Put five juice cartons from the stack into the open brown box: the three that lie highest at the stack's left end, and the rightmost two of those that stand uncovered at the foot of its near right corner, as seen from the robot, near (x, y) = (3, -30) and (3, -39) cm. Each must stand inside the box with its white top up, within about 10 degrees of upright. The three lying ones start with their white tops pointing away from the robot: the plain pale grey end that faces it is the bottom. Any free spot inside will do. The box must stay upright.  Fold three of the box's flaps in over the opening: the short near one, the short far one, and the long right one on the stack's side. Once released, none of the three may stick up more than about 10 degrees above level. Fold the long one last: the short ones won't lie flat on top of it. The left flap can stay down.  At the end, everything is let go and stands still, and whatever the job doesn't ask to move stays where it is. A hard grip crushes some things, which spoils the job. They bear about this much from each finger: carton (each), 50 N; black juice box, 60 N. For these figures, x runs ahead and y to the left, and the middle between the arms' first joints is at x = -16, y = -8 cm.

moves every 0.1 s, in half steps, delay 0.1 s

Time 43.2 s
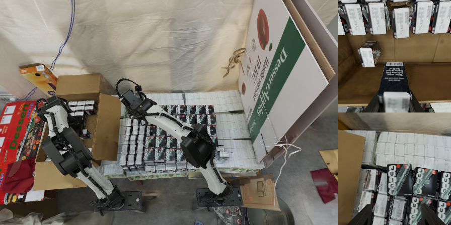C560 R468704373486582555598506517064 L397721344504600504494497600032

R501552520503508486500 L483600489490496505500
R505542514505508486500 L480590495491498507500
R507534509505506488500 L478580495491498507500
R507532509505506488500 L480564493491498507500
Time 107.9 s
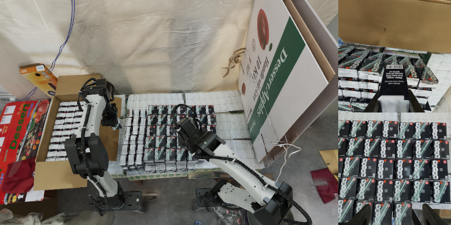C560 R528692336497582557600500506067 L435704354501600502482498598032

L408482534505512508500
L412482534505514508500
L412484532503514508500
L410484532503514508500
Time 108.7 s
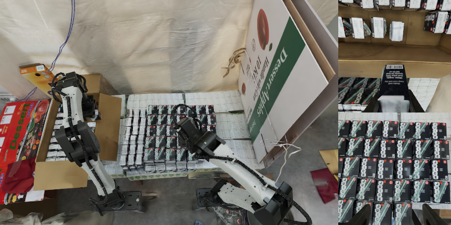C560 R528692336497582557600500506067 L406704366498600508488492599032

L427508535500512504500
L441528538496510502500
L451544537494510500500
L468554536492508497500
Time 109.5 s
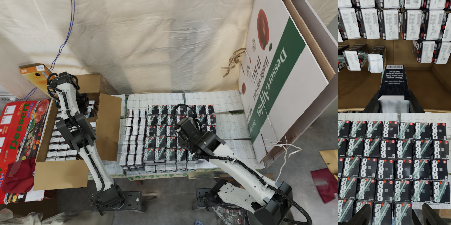C560 R528692336497582557600500506067 L393722377500600501492499600032

L494546524498502500500
L494550532
L494556528500502500500
L496548524
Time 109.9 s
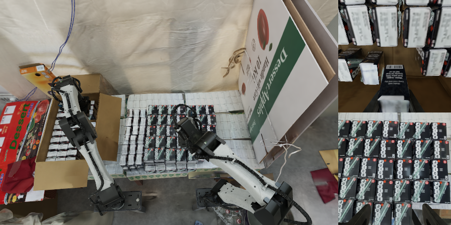C560 R528692336497582557600500506067 L393732378503600497492503600032

L494534524506502504500
L497522522506502504500
L499524514
L501524510
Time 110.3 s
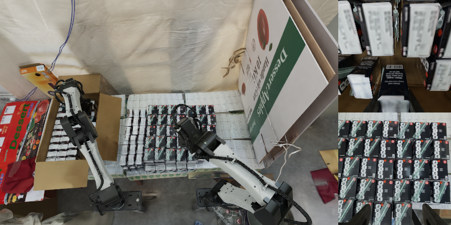C560 R528692336497582557600500506067 L392737379503600497492503600032

L502526506
L501518508
L499510512506502504500
L497506514508502505500
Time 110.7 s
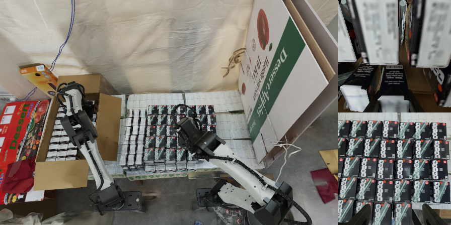C560 R528692336497582557600500506067 L393743377504600495492505600032

L497502514508502505500
L497494516508502505500
L497494516508502505500
L497494514506502504500
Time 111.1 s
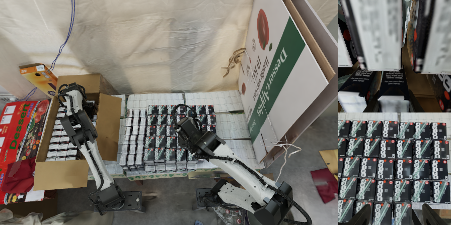C560 R528692336497582557600500506067 L393743377504600495492505600032

L497494516508502505500
L497494516508502505500
L497494516506502504500
L497494514506502504500
L497494514506502504500
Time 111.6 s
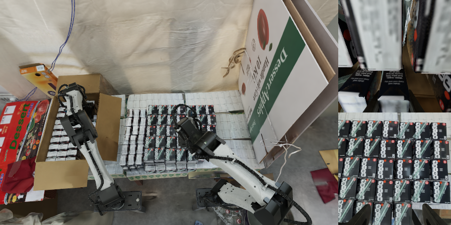C560 R528692336497582557600500506067 L393743377503600495492505600032

L497494514506502504500
L499494512
L497494510
L497494510
L497494510
L497494510
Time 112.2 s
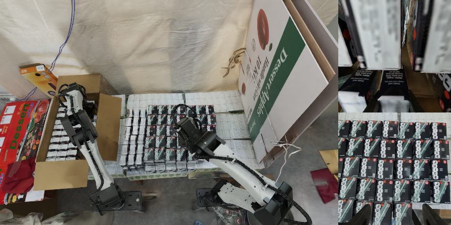C560 R528692336497582557600500506067 L393743377503600495492505600032

L497494508504500500514
L498494506504500500511
L502494498504500500506
L505494484
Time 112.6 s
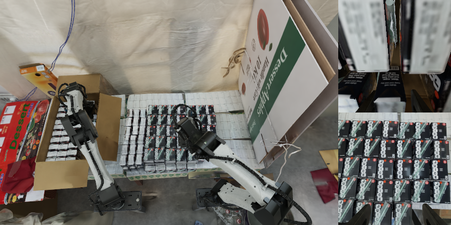C560 R528692336497582557600500506067 L393744379501600499493501600043

L509456481
L507410484
L500362494512500501500
L498334496518500499500
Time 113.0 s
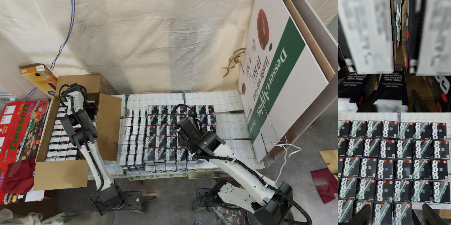C560 R528692336497582557600500506067 L393738380499600503493497600043

L496330502520504507493
L498338502519508513493
L508380505508514525486
L517414511500518534486
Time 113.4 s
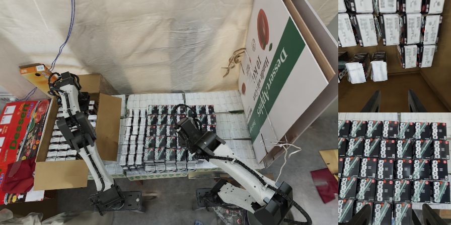C560 R528692336497582557600500506067 L393717385491598517499483599028

L525446522491522542486
L522458530491522547486
L510458533492520554488
L500466532492516556491
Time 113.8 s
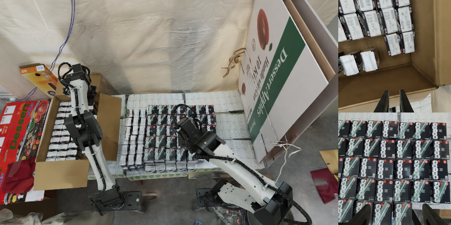C560 R528692336497582557600500506067 L401713392475595517516487598006

L495466538494516558494
L495468544494516560500
L495476548492516560500
L497488548490516559500
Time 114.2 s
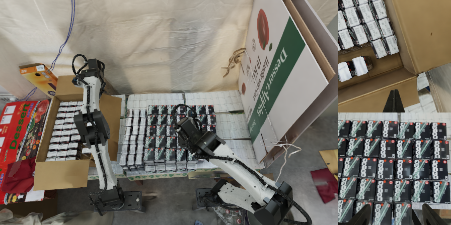C560 R528692336497582557600500506067 L406708399456587522529491595000

L497498546488514559500
L497498544488514559500
L497490550490514561500
L498484554492516562500
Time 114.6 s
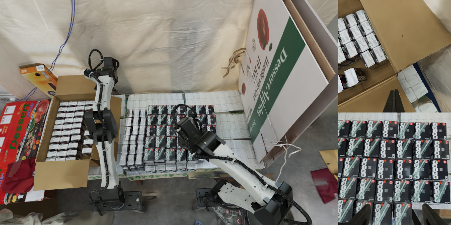C560 R528692336497582557600500506067 L411708409437573527543504590000

L498482556492514562500
L500482554492514562500
L495496552492512564500
L489512545490508563500
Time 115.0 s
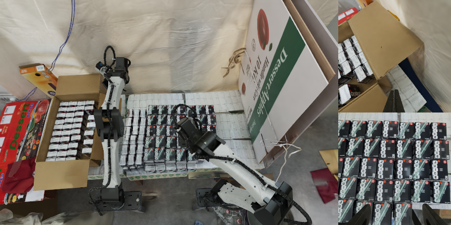C560 R528692336497582557600500506067 L415706418426557534551515585000

L474542530486500555500
L465562518485492545500
L460570505485488537500
L462558499488488529500
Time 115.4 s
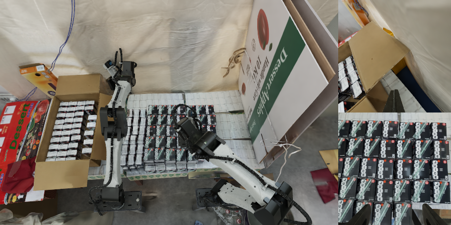C560 R528692336497582557600500506067 L415713423416542535549529582000

L464546496490488523500
L466536496493488520500
L468536494493488518500
L468538492491488515500
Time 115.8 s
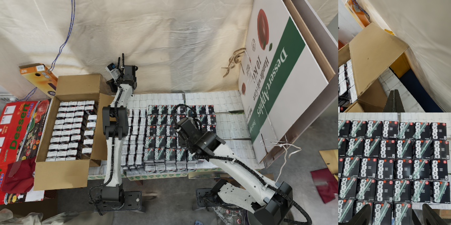C560 R528692336497582557600500506067 L413717424413536534546534582000

L470536492491488513500
L470532492493488514500
L470524494495488512500
L470520494495488512500
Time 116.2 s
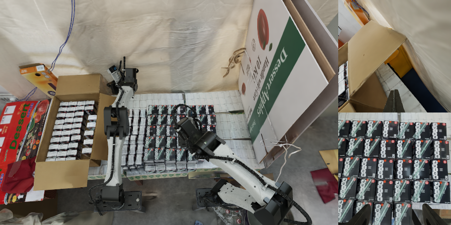C560 R528692336497582557600500506067 L413722424412534532544538581000

L470514494495490512500
L471512490495490510500
L473512488495490508500
L473514486495490508500
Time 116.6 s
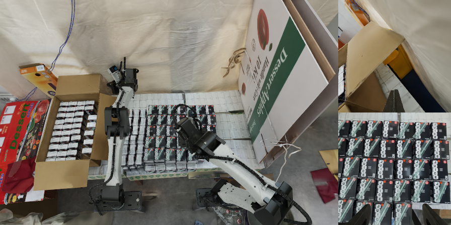C560 R528692336497582557600500506067 L413722425411533532544538581000

L473514486495490508500
L473516486495490508500
L475518486494490506500
L483516491496494504500
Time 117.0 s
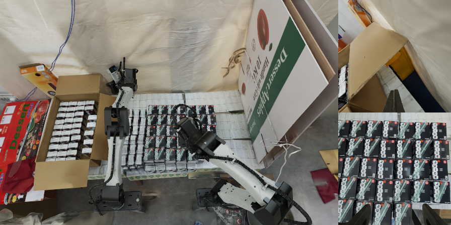C560 R528692336497582557600500506067 L410723424410531529540540582000

L492506495
L500494498
L504492500
L504492500
